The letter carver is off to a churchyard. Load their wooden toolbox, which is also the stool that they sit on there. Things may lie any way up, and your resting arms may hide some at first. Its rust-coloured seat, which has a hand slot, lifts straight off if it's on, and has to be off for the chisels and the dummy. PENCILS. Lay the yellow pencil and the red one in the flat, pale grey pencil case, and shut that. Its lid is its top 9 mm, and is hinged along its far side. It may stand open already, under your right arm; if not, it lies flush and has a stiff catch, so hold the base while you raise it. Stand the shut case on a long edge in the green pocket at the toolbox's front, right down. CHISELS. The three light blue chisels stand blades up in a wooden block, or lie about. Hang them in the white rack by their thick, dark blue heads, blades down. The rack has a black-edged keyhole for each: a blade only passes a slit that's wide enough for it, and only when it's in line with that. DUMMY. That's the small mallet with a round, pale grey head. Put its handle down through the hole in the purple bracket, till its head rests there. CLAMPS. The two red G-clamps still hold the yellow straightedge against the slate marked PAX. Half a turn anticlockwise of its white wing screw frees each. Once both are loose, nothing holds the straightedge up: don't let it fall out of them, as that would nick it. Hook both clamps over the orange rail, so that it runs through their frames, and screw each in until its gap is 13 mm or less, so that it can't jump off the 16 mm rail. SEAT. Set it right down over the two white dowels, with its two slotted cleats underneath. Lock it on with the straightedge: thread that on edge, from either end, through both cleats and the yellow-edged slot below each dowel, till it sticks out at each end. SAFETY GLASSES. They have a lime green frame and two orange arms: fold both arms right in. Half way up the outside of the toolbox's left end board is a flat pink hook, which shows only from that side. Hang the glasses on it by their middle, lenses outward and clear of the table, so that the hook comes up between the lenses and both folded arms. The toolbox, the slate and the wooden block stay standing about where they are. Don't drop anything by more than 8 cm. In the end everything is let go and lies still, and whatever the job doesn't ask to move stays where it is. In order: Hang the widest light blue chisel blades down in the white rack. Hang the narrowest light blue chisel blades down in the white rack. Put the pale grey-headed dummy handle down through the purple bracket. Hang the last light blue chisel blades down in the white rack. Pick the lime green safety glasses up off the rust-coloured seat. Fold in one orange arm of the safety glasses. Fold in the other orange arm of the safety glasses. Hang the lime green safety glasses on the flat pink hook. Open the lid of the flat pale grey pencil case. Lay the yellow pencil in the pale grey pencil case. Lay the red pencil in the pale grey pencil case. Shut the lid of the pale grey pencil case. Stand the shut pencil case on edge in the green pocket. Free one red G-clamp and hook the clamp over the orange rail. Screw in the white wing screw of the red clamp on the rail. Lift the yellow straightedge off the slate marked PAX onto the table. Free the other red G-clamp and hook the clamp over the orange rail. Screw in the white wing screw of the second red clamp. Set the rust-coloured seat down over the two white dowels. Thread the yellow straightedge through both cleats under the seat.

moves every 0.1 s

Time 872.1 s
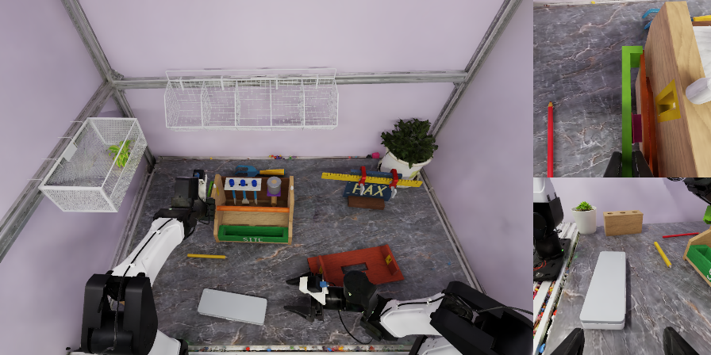C550 R512691312403517518519501598059 L445682378507575565600499490007

L497513497495496501494
R500503500 L497513497495496501494
R500502500 L497512496495497502494
L497508496496498502494
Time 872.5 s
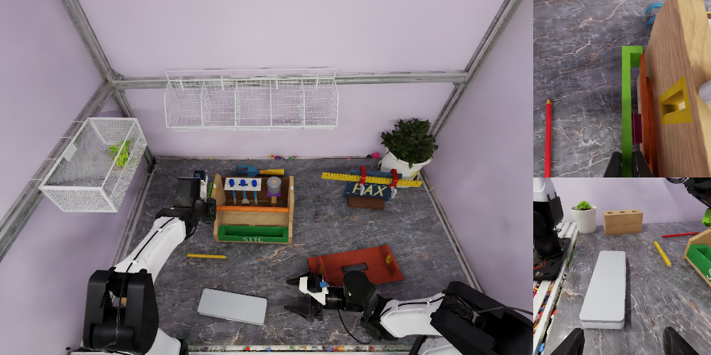C550 R512692312403518518519501598060 L445684378506577564600499492007

L498505496497498501494
L498503497
L499502498
hold
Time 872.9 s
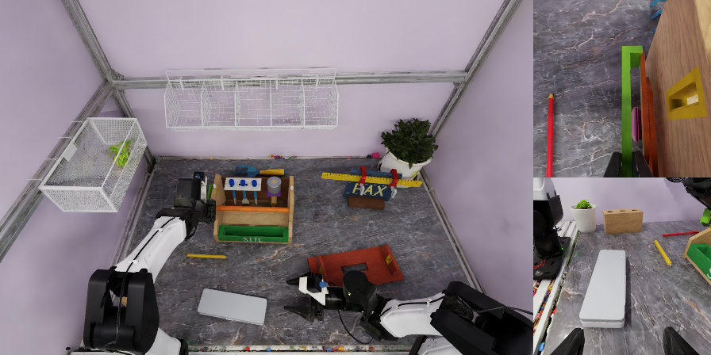C550 R512692312403518518519501598060 L444685377504578562600499494007

hold
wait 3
L502502500
L504504500
L503508500
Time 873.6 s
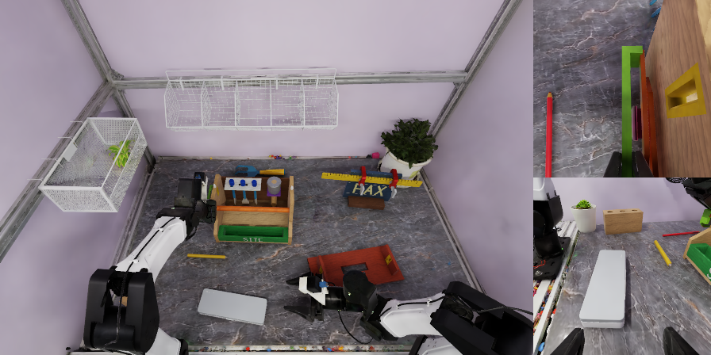C550 R512692312403518518519501598060 L445685377504579562600499494007

L502512500
L500515500
L500518499
L500519497
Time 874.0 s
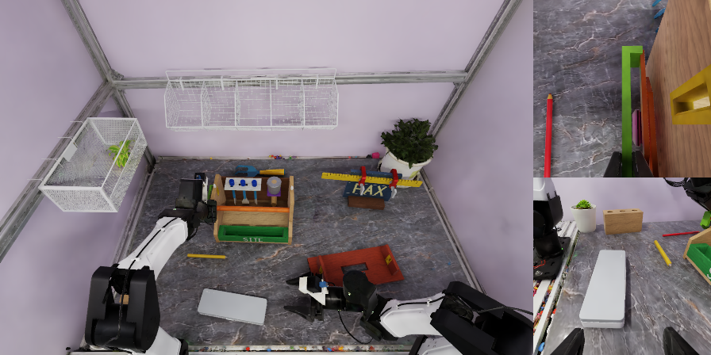C550 R512692312403518518519501598060 L444687378503578563600500495007

L500520497
L501519496
L501520496
L501520495
